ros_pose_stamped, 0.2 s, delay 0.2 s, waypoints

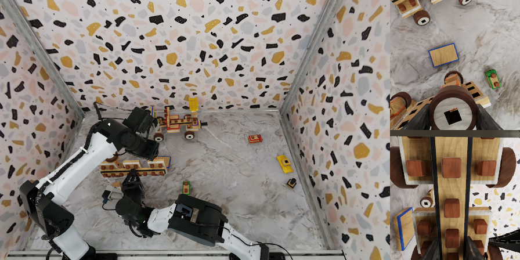R 293 159 141, 99 16 -1, 1 1 100, 31. L 339 85 223, 34 -16 -92, -37 -93 3, 51. Camera -118 -107 907, 63 2 -77, 0 -100 -3
right_pose: {position: {x: 0.2927, y: 0.1585, z: 0.1406}, orientation: {x: 0.456, y: 0.544, z: 0.534, w: 0.458}}
right_gripper: {position: 0.0311}
left_pose: {position: {x: 0.3393, y: 0.0849, z: 0.2226}, orientation: {x: 0.964, y: -0.182, z: 0.188, w: 0.049}}
left_gripper: {position: 0.0508}

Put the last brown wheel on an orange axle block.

right_pose: {position: {x: 0.2928, y: 0.1583, z: 0.1419}, orientation: {x: 0.458, y: 0.542, z: 0.538, w: 0.455}}
right_gripper: {position: 0.0000}
left_pose: {position: {x: 0.3425, y: 0.0827, z: 0.2058}, orientation: {x: 0.967, y: -0.183, z: 0.172, w: 0.040}}
left_gripper: {position: 0.0103}
